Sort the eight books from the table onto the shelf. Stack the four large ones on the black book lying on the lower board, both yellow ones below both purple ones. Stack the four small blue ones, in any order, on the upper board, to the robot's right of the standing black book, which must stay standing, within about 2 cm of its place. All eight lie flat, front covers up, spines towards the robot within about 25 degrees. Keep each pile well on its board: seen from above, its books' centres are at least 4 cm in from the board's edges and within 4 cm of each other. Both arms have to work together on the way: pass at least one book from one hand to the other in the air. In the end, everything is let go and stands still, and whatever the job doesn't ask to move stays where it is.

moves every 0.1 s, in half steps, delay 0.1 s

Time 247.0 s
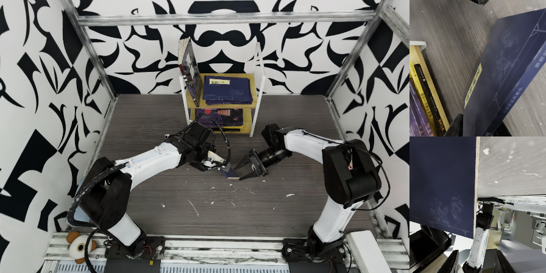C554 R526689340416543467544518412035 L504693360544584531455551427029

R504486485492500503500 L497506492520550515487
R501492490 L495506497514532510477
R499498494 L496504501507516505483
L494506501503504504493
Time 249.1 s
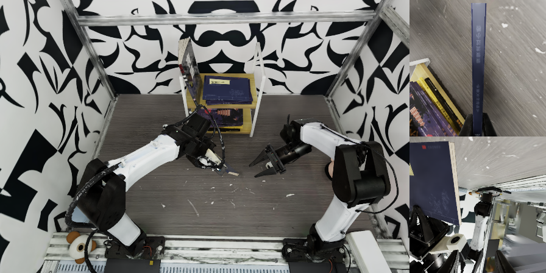C554 R539680339414539468541516410035 L502684359541587529438550439007

R502494488501494496500 L533418534557474500493
R503494492501494496500 L539406535562470493493
R503494492501494496500 L535396536565466487493
R503494492501494496500 L531388536566464481493
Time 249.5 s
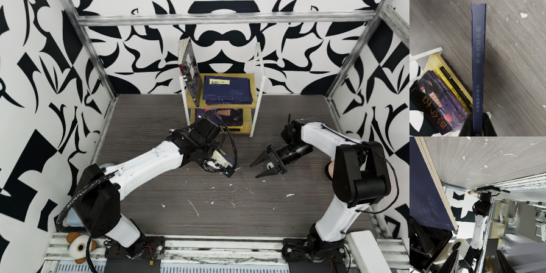C554 R539680339414539467541516410035 L508679359534581548440558445007

R501494492501494496500 L529384536565462477493
R501494494 L529378534565462471493
R499494494 L527374533564462465493
R499496496 L522372529561460459493
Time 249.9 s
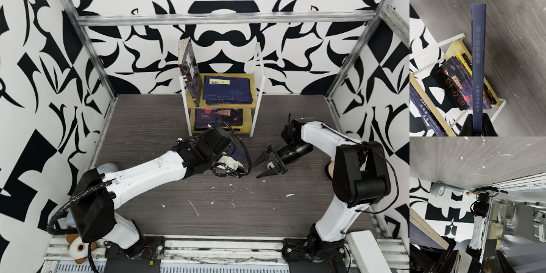C554 R539679338415540466543516411035 L512671360530567568447571453007

L518368528560460455493
L514366526558458452493
L508368525556458450493
L501384522546466455493
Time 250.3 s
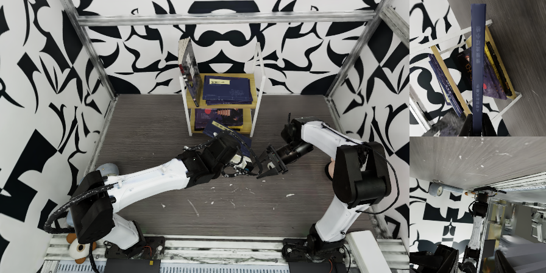C554 R539679338416541465544516411035 L515662362526548584461584463007

L496394517542466456493
L494404513538468456493
L495408509538470456493
L495412505534470457493
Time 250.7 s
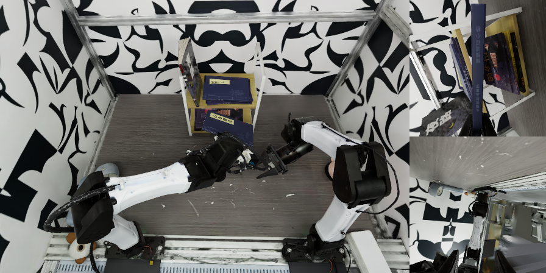C554 R539679338416541465544516411035 L516655364521534592474592471007

L494418503533470459493
L492424501531470459493
L492432501527474462493
L492440497525478464493
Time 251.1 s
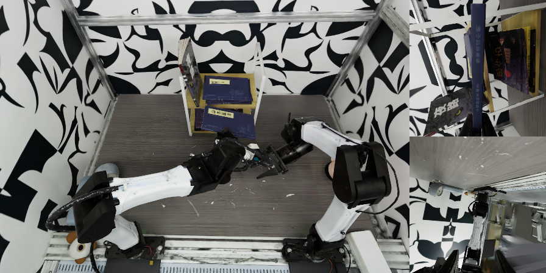C554 R539679338416541465544516411035 L516650364515524596484596478007

L493446491523478464493
L495452491520482469493
L497456492516486471493
L494456497513488474493
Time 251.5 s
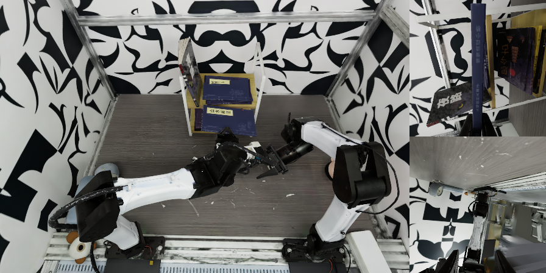C554 R539679338416541465544516411035 L516649364512519597490598482007

L494458497513490476493
L494460497511490478493
L495460497511492478493
L495464497511492480493
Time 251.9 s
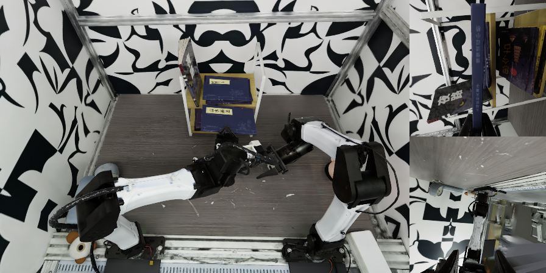C554 R539679338416541465544516411035 L515648364510517598493598484007

L498468498510496483493
L498476498506498487493
L498486500503498494493
L498492498
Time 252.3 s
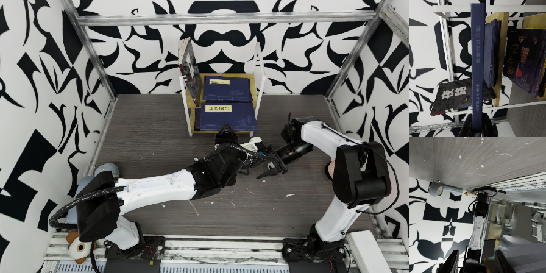C554 R539679338416541465544516411035 L515644364509512599501599487007

L500496498
L500496498
L500496500
hold
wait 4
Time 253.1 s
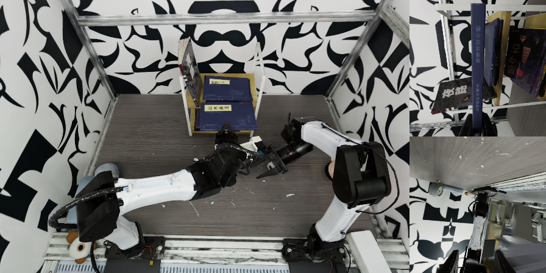C554 R539679338416541465544516412035 L515644363508512599501599488007

hold
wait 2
L508498517500504500493
L513496537500508500493
L515496563502508500493
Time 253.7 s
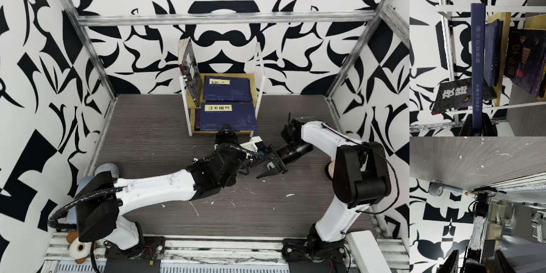C554 R539679338416541465544516412035 L516644364510513599501599487007

L514498587
L518506574
L521512576500506502493
L521510578502506502493
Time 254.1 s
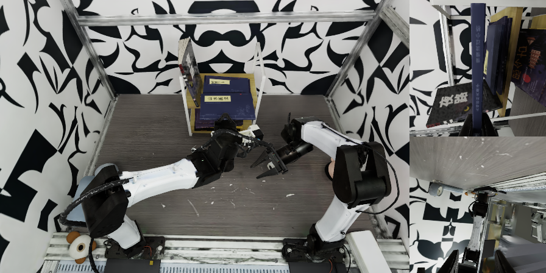C554 R539679338416541465544516412035 L515644375510513599501599487007

L518504572
L515508579
L515510581
L516506572
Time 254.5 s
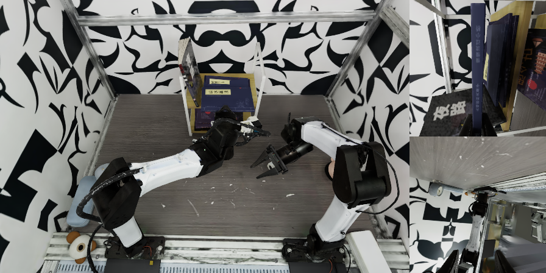C554 R539679338415541465544516412035 L516645387510513599500599486007

L513506579
L514506583
L516506572
L513514577504500501493
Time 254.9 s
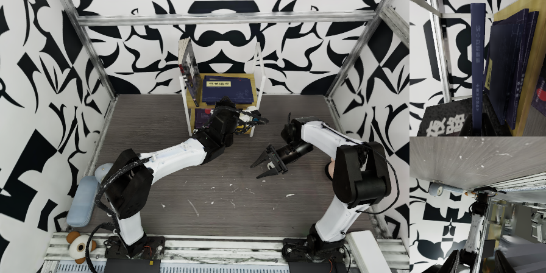C554 R539679338415541465544516412035 L516645399510513599501599487007

L512520575
L513516565
L509530549
L509536533504500499493
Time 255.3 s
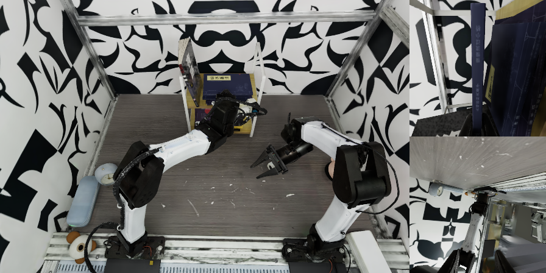C554 R539679338415541465544516412035 L517648407509514599500599486007

L513534524
L511534519502500500493
L504530516500500502493
L502524512490500503517
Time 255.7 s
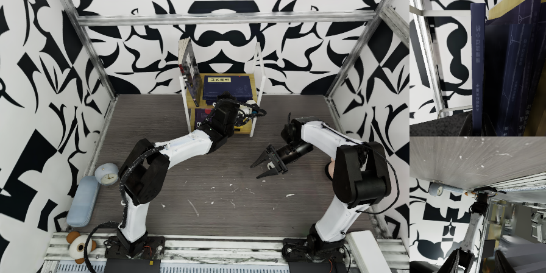C554 R539679338415541465544516412035 L518652409509514599500599486007

L501526510480500505517
L502512516476500501520
L501502520474500500507
L498512516478500501500
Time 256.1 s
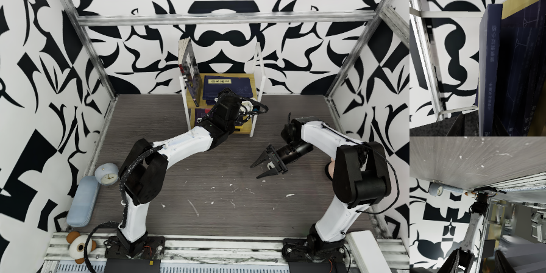C554 R539679338415541465544516412035 L519648410510520598501598480029

L498532512482500502500
L499554506485500506500
L499552506487500508500
L499544508491500505500
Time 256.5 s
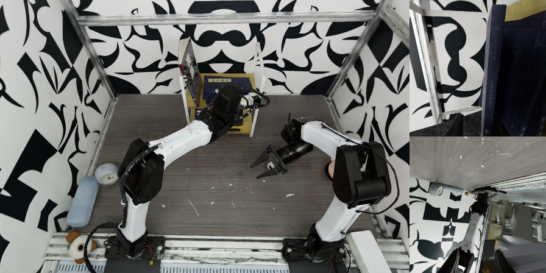C554 R539679338415541465544516412035 L518647410510524597502597476029

L499540510493500505500
L499536510493498505500
L499530508495498505500
L499516504
